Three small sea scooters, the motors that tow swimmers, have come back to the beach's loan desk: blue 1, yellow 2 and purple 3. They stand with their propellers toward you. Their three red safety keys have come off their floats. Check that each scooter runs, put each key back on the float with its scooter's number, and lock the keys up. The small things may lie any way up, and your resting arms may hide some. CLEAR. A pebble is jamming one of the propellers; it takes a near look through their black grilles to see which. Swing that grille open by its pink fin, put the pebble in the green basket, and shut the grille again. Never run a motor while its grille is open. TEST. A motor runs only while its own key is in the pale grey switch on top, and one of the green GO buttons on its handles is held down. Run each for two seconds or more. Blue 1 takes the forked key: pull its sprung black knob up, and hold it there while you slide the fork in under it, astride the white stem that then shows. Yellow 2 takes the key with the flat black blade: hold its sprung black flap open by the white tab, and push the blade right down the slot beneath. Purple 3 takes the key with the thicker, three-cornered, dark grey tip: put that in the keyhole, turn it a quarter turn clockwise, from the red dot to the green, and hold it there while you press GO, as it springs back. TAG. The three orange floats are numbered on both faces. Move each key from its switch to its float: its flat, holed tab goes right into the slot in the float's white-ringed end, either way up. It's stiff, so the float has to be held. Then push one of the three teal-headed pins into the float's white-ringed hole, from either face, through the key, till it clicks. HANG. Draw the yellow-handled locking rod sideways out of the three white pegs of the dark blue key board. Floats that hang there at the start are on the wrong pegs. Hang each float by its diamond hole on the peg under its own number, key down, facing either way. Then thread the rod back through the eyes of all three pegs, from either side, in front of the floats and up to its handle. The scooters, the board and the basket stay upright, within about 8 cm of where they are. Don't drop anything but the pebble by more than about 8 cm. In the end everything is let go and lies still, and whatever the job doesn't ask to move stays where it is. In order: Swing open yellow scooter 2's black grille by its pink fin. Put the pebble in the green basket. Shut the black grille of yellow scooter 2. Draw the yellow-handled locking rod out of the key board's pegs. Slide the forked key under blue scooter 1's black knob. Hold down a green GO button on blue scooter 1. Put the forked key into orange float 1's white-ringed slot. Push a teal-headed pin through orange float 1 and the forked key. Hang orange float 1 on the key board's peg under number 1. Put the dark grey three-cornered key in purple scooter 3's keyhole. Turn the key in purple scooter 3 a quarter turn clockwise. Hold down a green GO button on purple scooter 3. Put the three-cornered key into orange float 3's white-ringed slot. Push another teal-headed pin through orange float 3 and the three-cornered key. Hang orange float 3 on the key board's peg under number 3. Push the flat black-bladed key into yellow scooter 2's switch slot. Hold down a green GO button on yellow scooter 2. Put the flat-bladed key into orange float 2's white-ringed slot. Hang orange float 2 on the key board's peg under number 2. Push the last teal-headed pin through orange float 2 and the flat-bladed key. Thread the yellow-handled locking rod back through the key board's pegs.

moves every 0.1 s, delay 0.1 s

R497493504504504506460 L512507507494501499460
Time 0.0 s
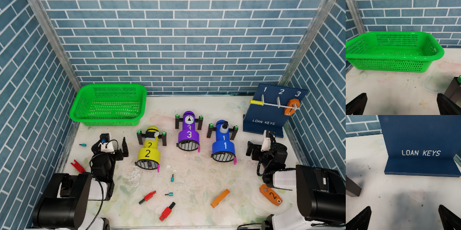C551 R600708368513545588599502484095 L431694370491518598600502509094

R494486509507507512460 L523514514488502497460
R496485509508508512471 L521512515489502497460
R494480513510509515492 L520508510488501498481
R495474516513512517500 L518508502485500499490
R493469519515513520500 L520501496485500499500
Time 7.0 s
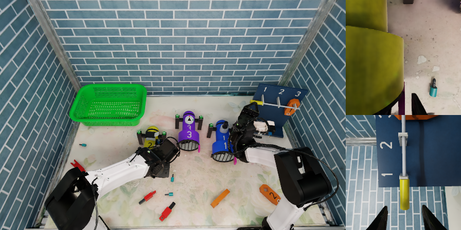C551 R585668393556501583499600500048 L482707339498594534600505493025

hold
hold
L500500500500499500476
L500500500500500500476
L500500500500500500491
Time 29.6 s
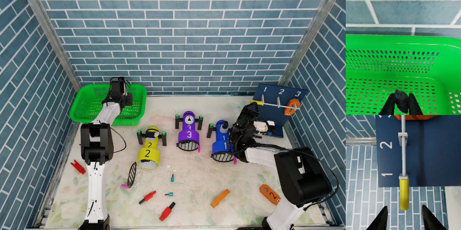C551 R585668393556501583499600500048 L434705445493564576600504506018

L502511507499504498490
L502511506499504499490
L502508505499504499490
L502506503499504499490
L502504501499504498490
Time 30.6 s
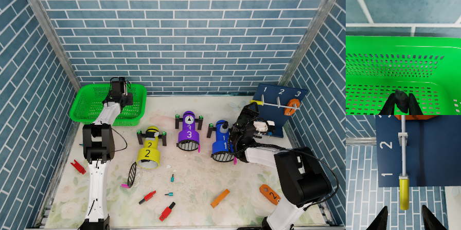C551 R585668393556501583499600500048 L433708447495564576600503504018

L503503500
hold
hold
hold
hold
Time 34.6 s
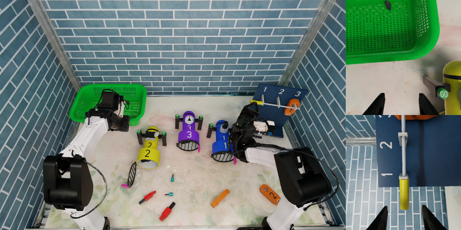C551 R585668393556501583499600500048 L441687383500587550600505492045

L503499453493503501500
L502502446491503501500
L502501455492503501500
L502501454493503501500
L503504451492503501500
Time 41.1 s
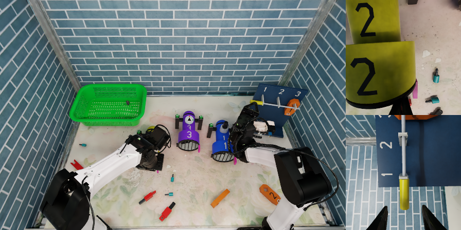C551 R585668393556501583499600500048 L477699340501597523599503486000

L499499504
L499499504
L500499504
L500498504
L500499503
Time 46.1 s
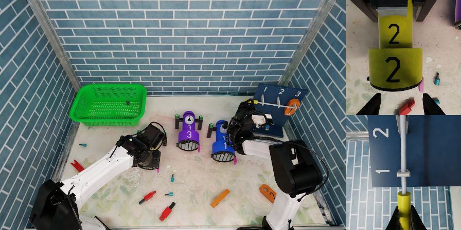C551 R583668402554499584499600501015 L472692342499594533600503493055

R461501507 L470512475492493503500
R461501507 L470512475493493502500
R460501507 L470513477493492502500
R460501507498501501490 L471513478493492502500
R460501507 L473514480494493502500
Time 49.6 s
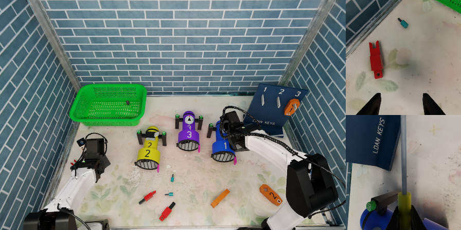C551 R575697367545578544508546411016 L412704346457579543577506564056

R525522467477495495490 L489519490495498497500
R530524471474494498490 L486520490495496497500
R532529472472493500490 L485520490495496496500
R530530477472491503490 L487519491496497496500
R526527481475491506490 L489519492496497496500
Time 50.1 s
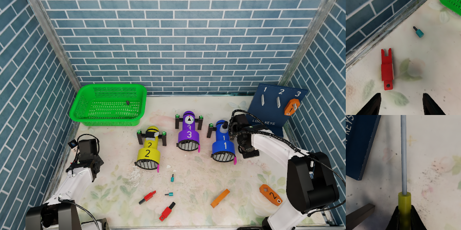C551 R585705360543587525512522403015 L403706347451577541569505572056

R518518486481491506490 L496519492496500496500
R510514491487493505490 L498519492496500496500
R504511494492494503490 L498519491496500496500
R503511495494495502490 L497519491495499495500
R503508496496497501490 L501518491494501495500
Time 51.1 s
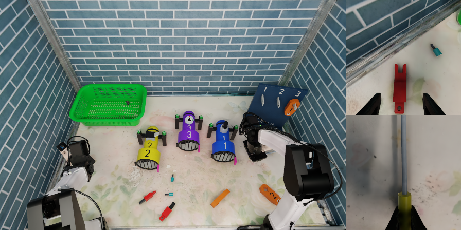C551 R592716357533594511519504402016 L392707348444572541560501580056

R503509492497500498490 L505519490494502494500
R503507492497500498490 L509519490493503494500
R503504492497500498490 L511519490493503494500
R503503492497500498490 L512519490492504493500
R504503491496500498490 L513519490492504493500
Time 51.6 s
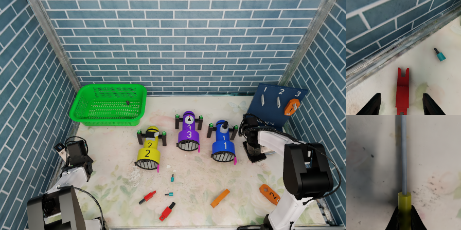C551 R592718358533594511519505402016 L390707348442571541558501582056

R504503491496500498490 L513519490492504493500
R503503491496500498490 L513518490492504493500
R503502492497500498490 L511516491493504494500
R503500494 L509511493495503496500
R503499496 L505506496497502497500
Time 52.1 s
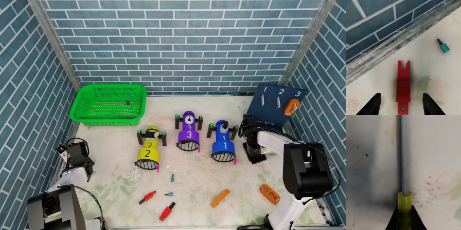C551 R592719356533594509520502402016 L392711346446575538560502580056

R502498499 L502502499
R502498500
L499498502
L498497502
L498497502
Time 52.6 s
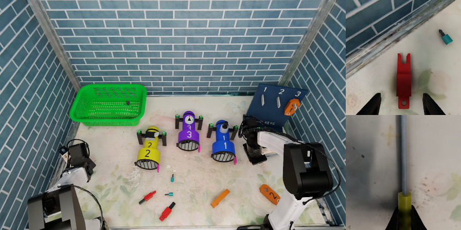C551 R593719355534594508520501402016 L394713345449578537561503579056

L498497502
L498497502
L498497502
L498497502
L498497502
L498497502
L499497502
L499497502
L499497502
L499498501
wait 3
R500499501500500500526 L498502502
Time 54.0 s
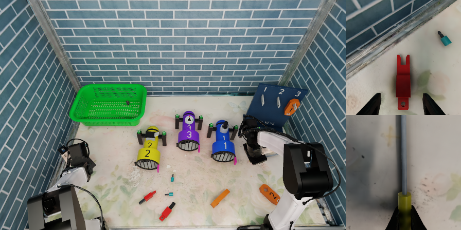C551 R593719355534594508520501402016 L393712345449577537561503579056

R500499501500500500526 L497505504
R500500501500500500521 L496508504501500501500
R500500501 L496510504
R495489500 L495510505
R491479499 L495512503
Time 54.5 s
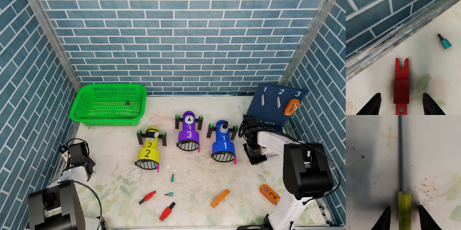C551 R593719355534594507520500402040 L392714347448576538561502579056

R490472503503498501500 L495514502
R489468507505496502500 L495514503
R494474513508491503500 L495515504
R498482520509486504500 L496515504
R499488526512481505500 L498510503
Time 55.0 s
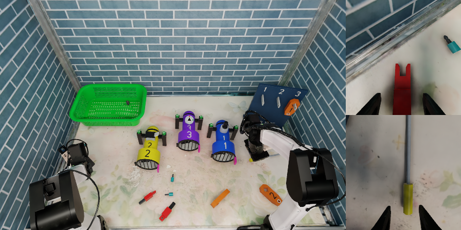C551 R592710357534593513524505403040 L389718349447576537560503580056

R500492530514479506500 L500506503
R498495530516476506500 L502504502
R495495533517475505500 L503504501
R492494534518473505500 L503505500
R490491535520473505500 L503505499
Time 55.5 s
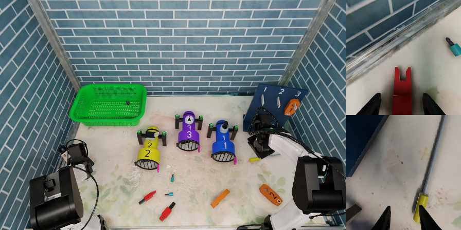C551 R595708363524592532545519412040 L389719350446575538560503580056

R489489534521473505500 L503505499
R488487533522473504500 L502504499
R487485533523473503500 L502503498
R486483532524473503500 L501502498
R485481530525473503500 L501502498
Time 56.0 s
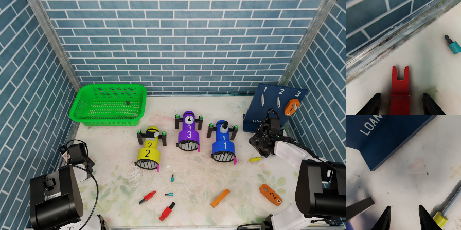C551 R595708369509585552565535433040 L389719350448576538561502579056

R484478529526473502500 L500502498
R483475527527474501500 L500502497
R482473525528474501500 L500502497
R482470523528474500500 L501501498
R482469521529474500500
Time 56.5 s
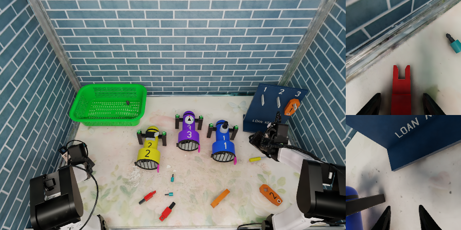C551 R594707374492571569578548460040 L389720349448577538561502579056

R481467519529475499500
R479468516529475498500
R478469514529475498500
R478469512529475497500
R478472509528475497500
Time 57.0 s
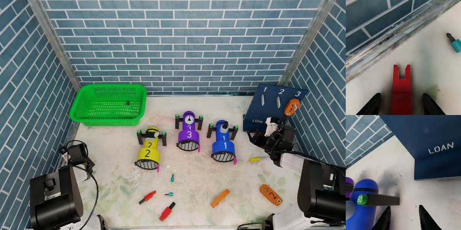C551 R591700378475551582585552493040 L389720349448577538561502579056

R477474506527475497500
R476474504527474496500
R475474502527474496500
R474475499527474495500
R473477497527475495500
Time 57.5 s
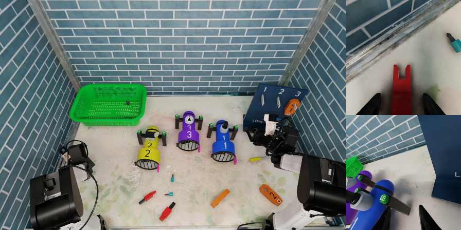C551 R586694381455528585584545530040 L389720349448577538561502579056

R470479494526475494500
R468480493526474494500
R467482492526474493500
R467484491525474493500
R465486491525474493500
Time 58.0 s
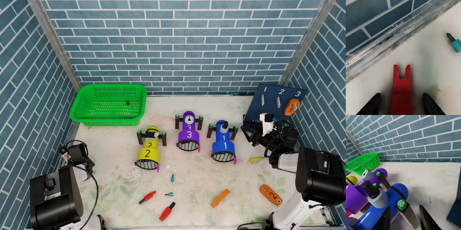C551 R580690381439514578577531555040 L389720349448577538561502579056

R466485492524476494500
R470487493521479494500
R474489493518482495500
R478491493515484496500
R480494493513486497500
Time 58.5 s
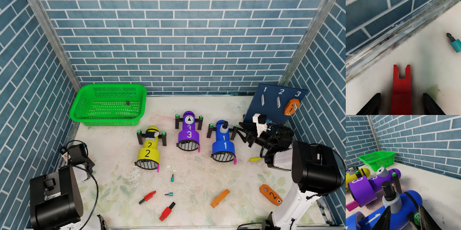C551 R572688381425504566566514574040 L389720349448577538561502579056

R481497493511487497500
R481498493510488497500
R482498494510488497500
R485498495509489498500
R488499495507491498500
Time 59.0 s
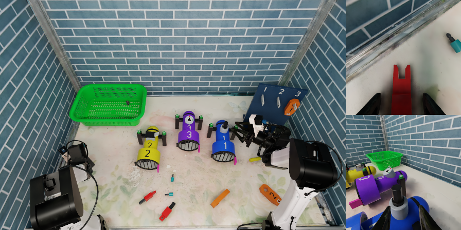C551 R568688380419501559559505581040 L389720349448577538561502579056

R490499495505493499500
R491499495504494499500
R491499496504494499500
R492500496504494499500
R493500497503495499500
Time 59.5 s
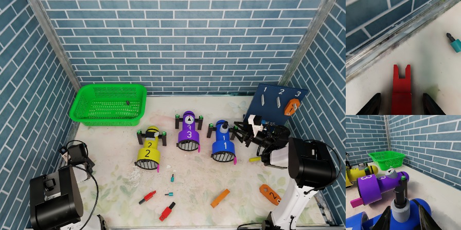C551 R567687380417499556556502583040 L389720349448577538561502579056

R496501498502497500500
R498500499
hold
hold
hold
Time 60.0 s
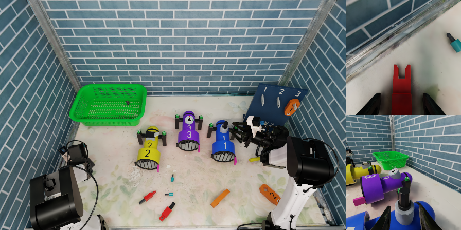C551 R566687379415498553553499585040 L389720349448577538561502579056

hold
hold
L499500500500500501460
L499500500500501501460
L500500500500500501463
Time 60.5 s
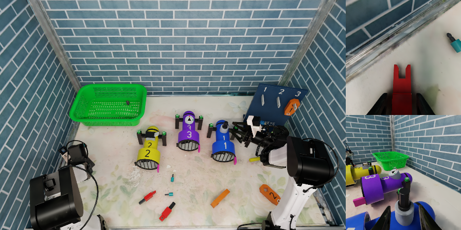C551 R566687379415498553553499585040 L389720349448577538561502579031

L500500501501501500478
L500500501501501500478
L499500501501500500478
L501493502
L501487502
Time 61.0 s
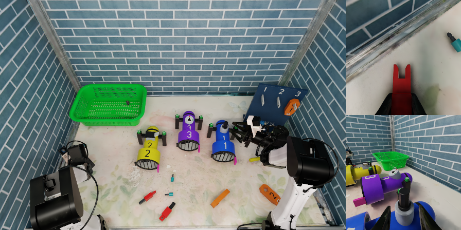C551 R566687379415498553553499585040 L389720349448576538561502579023

L506477505500503500490
L510468509500505500490
L521468515499509499490
L531473518497513499490
L535482516495514498490
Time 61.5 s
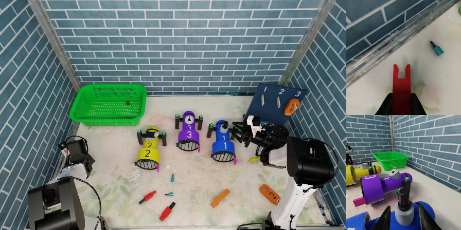C551 R566687379415498553553499585040 L393711352449575542565502576023

L537487514494515497490
L538486514495516497490
L541483517496517497490
L530486513497512497490
L530485513497513497490
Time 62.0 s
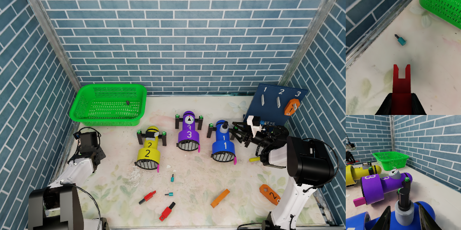C551 R566687379415498553553500585040 L407705357459578547579505561023

L533485512496514497490
L539483514496517497490
L544480517497519496490
L544481516496519496490
L543483514495518496490
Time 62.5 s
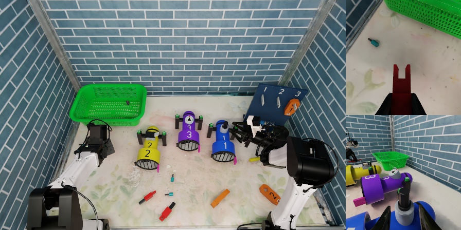C551 R566687379415498553553500585040 L420699362470580552589505545023

L544485513494518496490
L544489512493519497490
L544490511493519497490
L545490511493519497490
L546489512494519497490
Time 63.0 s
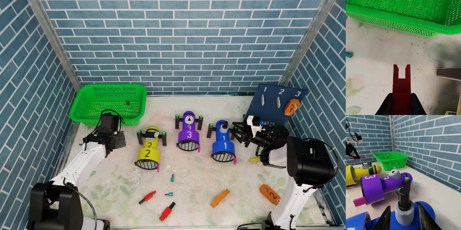C551 R566687379415498553553500585040 L436692368484582554597504523023

L547489512494519497490
L533494507495514497490
L533494507495514498490
L537494507495515498490
L545491512495517498490
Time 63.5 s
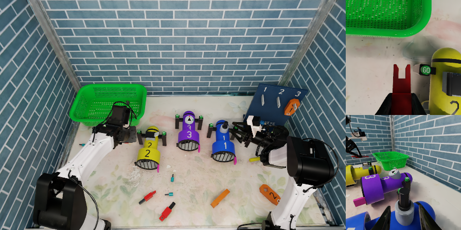C551 R566687379415498553553500585040 L449688372495584553600503504023

L538493509496514497490
L537495507496514497490
L538496506496515498490
L546494509496517498490
L540495507497514498490
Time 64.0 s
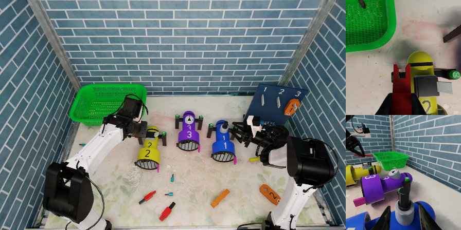C551 R566687379415498553553500585040 L463684376505585552599502486023

L540497505497514498490
L540498504497514498490
L546497507497516498490
L540499505497514498490
L540500503497514498490
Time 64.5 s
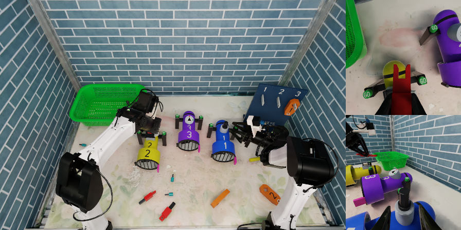C551 R566687379415498553553500585040 L479682379515585550595501469023

L541501502498515498490
L548501504498516498490
L541502502498514498490
L542503500498514498490
L542504498499514498490
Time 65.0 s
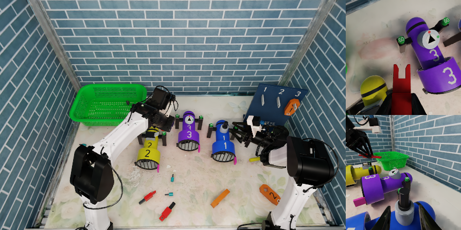C551 R566687379415498553553500585040 L493681381524585547588501453023

L549503500500516498490
L541504499499514498490
L542505498500514498490
L542506496500515498490
L549506495501516497490
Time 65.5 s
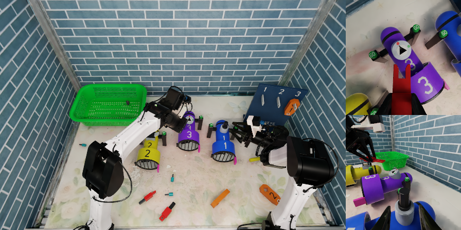C551 R566687379415498553553500585040 L508682381532584544579502439023

L542505495500514497490
L544506493501515496490
L545504494503516495490
L550504494504517495490
L542503496503514495490
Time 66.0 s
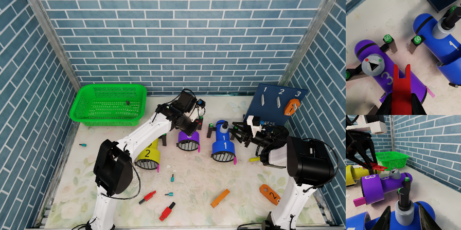C551 R566687379415498553553500585040 L521684378539583540569503427023

L540502495503513495490
L535502495503512494490
L534501496503512494490
L532502497503511494490
L529502497503510495490
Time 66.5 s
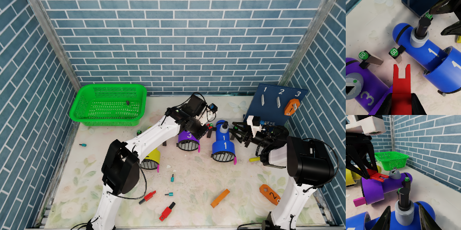C551 R566687379415498553553500585040 L532685375546581537558504419023

L526503499502508495490
L523503501501507495490
L521504503501505496490
L521504503501505496490
L521504502500505496490
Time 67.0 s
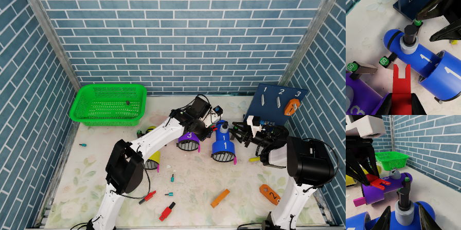C551 R566687379415498553553500585040 L537687374550579536553505415023

L521504502500505496490
L517503501500504496490
L514502500500504496490
L512501500500503496490
L512502500499503497490
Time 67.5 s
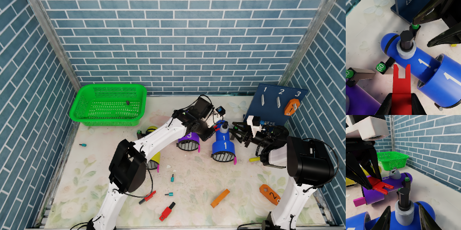C551 R566687379415498553553500585040 L540687375551578536552506415024

L511503499499503497490
L511503499499503497490
L509503499499503498490
L507501500
L504499500
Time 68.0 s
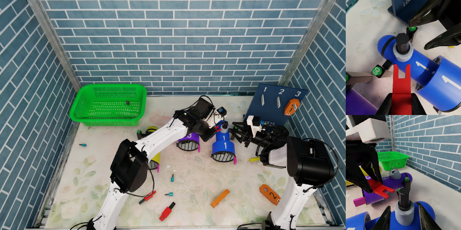C551 R566687379415498553553500585040 L542689375553578534550504413024

L501497500
L500498500
hold
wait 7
R495500503499500500491 L502499502
R490500506499500500491 L504500503500499499490
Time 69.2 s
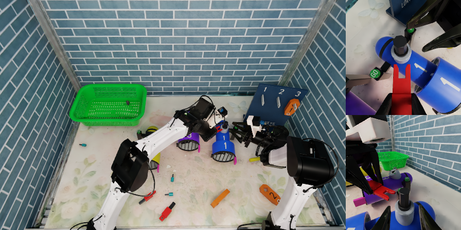C551 R565687379415498553553500585038 L542688375554577533549503413024

R491500506499500500494 L504501503
R493499509 L503507502
R495499510 L503511502
R494499510 L503511503497499501490
R496499508 L501510502497499501490
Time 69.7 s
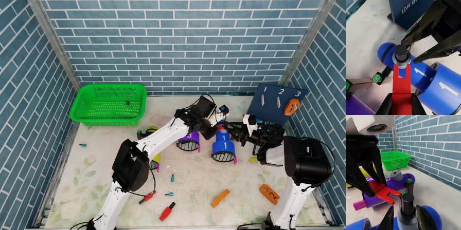C551 R561688380414499551551502586031 L544686376556575535549504413024

R497498508 L501509501497499502490
R497498509 L500510499497499502490
R495498510 L501511500497499502490
R492499509 L501511499496499502490
R494498507 L502511497496500501490
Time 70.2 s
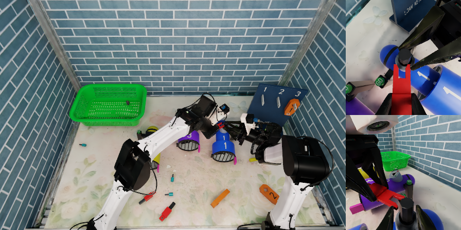C551 R560688382414499552551502586031 L545686378555575537550506414024

R496497506 L502511495496501501490
R498497505 L502510493495501500490
R498497504 L503510493495501500490
R498497504 L503510493495501500490
R498497504 L503510493496501500490
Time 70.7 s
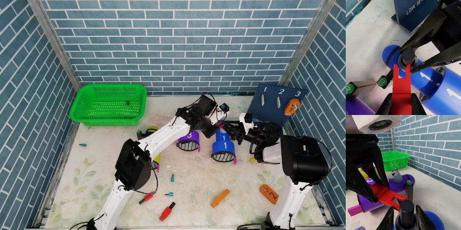C551 R559688383414500552552503586031 L545687379554576537551506414024

R498496504 L502509493496502500490
R499495504 L503508493497502501490
R499495503 L503508492497503501490
R500495502 L503507492497503501490
R500495502 L503507492497503501490
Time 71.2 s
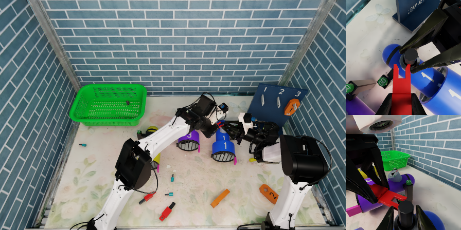C551 R558689383415500552552503585031 L544687379554576537552505415024

R500495502 L503506492497503501490
R500495502 L503506492497503501490
R500495501 L503506492497503501490
R500496501 L503506491497503501490
R500496500 L503506491497503501490
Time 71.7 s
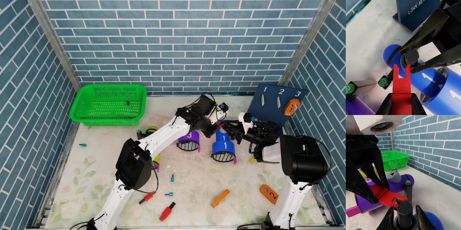C551 R558688384415500552552502585031 L544687380554576537553505415024

R500497500 L503506491497503501490
R500497500 L503506490497503501490
R500497500 L503507490497503501490
R500498500 L502507490497503501490
L503507490497503501490
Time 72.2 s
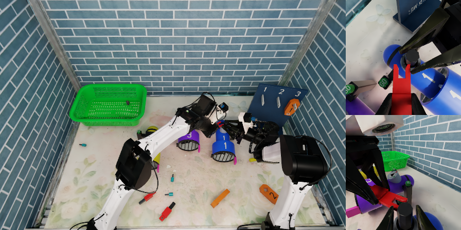C551 R558688384415499552552501585031 L544687380554576537553505415024

L502507490497503501490
L503507490497503501490
L502507490497503501490
R501499500500500500469 L503508490497503501490
R501500500500500500469 L503509489497503501490
